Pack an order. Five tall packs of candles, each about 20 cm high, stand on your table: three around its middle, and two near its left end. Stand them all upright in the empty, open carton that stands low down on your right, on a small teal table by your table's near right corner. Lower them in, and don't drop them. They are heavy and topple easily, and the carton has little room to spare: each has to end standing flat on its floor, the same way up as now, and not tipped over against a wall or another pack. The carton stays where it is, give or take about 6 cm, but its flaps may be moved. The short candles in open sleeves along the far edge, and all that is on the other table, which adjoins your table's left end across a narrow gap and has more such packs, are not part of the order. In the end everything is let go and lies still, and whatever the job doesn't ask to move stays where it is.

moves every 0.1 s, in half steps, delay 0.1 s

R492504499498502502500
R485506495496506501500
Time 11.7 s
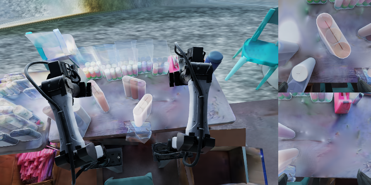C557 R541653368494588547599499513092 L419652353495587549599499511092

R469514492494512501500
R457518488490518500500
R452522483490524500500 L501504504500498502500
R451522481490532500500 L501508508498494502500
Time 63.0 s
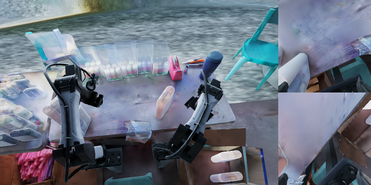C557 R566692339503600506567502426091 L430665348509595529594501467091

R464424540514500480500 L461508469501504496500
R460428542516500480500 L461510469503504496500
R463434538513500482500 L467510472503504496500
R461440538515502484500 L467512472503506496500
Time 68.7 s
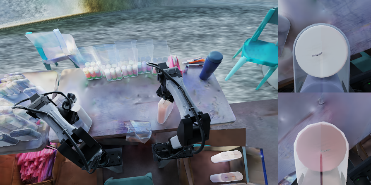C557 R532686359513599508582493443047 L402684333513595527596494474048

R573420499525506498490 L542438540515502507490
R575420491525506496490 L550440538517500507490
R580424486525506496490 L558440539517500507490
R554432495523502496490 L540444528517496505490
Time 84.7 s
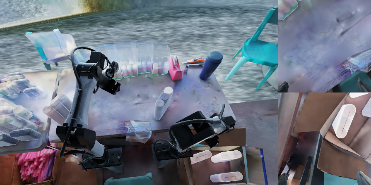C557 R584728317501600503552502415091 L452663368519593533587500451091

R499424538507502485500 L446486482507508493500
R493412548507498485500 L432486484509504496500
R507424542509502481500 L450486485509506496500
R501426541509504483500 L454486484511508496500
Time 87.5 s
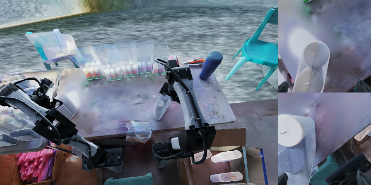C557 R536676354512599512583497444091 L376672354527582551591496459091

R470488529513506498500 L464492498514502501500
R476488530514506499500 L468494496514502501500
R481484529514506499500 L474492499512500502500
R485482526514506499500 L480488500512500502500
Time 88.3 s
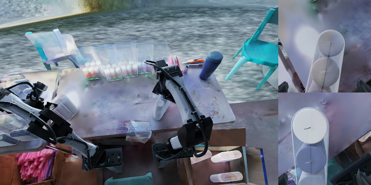C557 R528679357513598512584495447091 L368675352527579554591497459091

R491480525516506501500 L486488501510500502500
R496478522514506501500 L489486502510500502500
R501478518514506501500 L493484503510500502500
R503478519514508501500 L495484503508500501500
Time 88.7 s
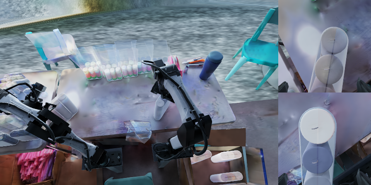C557 R527679359513598513585496447091 L366675351527579555591497459091

R503478517514508501500 L495484503508500501500
R501478516514506501500 L495484503508500501500
R502480513510506500500 L497488504506500501500
R501486508508504501500 L500492502
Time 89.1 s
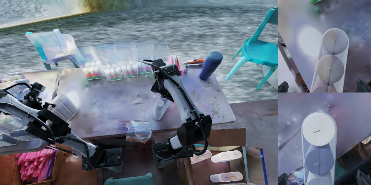C557 R527678360513598515584497445091 L366674351527578557591499459091

R501492504 L500496502
R502496500
R502496498
hold
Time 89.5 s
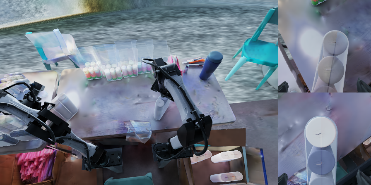C557 R527677361513598518583499444091 L366673352527577558591499458091

hold
hold
hold
hold
hold
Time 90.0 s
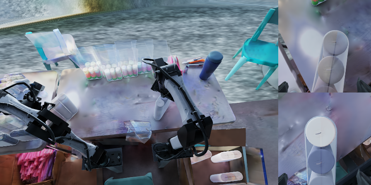C557 R527676361513597518583499444091 L366673352527577558591499459091

R499508508 L511502506
R499514516 L522504514
R501532514 L533520520500508498500
R503550507494500499500 L541530522500514500500
R507566495489500496500 L537536519502522502500
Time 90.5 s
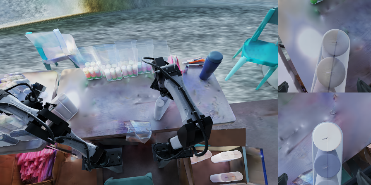C557 R526677364512597523583503444091 L367677353529577557591497458091

R506566489489498496500 L528540511502526502500
R508558489491498496500 L519536506503526505500
R508550487491498496500 L515542505502524502500
R509540485492498497500 L515542507500522500500
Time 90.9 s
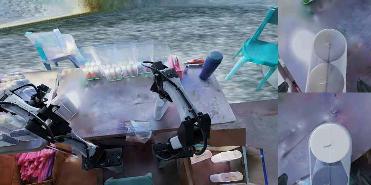C557 R526685365512597521583501444091 L369681354534577554586498449091

R508536487492498499500 L513538506500518500500
R508528487492498499460 L515528507500514500460
R506522487492498497460 L515520505500510500460
R506518489492498499460 L513516506498508500460
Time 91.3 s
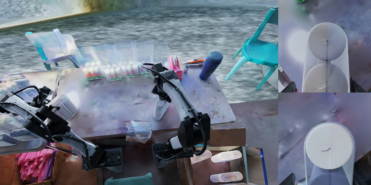C557 R526687364513597521583501444062 L369685354537577553583499444062

R504518489494498499460 L513514506498506500460
R502518488494498499460 L513514506498504500460
R504518489494498499460 L513514506498504500460
R502518490492498499460 L513514506498504500460
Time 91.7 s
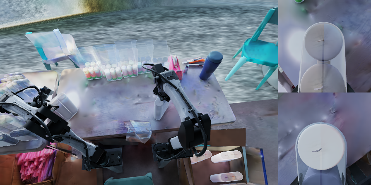C557 R527687364513597521583501444049 L370685354537576553582499443049

R499502492492498499490 L511500506498498498490
R499486492492498499490 L511488506498494498490
R507462493 L509462506498482498490
R518438491496500499490 L507438505500470498490
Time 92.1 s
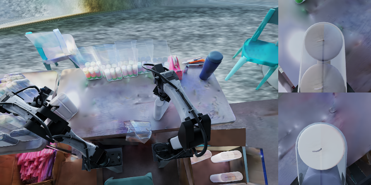C557 R527687363513597519583500444049 L370685354537576553583499444049

R544434492504504501490 L521428508500468498490
R563430499514508501490 L535418508504470501490
R568430506522508500490 L543412510506474503490
R573426499525506498490 L564410516510478502490
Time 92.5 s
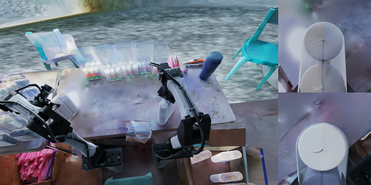C557 R534686358514599507580493441048 L371685355532579552588495453049

R577430490525504498490 L583410523516482503490
R582436484521504498490 L596408530520486504490
R557446490519500497490 L577410524522488500490
R551452489517500497490 L575412524522490500490
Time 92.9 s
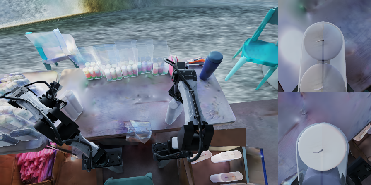C557 R547682355514599510576496435048 L383683357529582549590493457049

R555456488517500497490 L577418526524492502490
R568456482517504495490 L591418527526496503490
R553458485516502493490 L579416522526496501490
R550462485514500492490 L579418522527496499490
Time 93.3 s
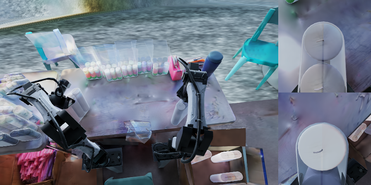C557 R556681352513599510573498432048 L394682360528583548590494457049

R554464483513500494490 L579422524526496501490
R565462477513504494490 L593424527525498498490
R550462485514502492490 L576422520525498496490
R547460486514500490490 L576422520525496496490
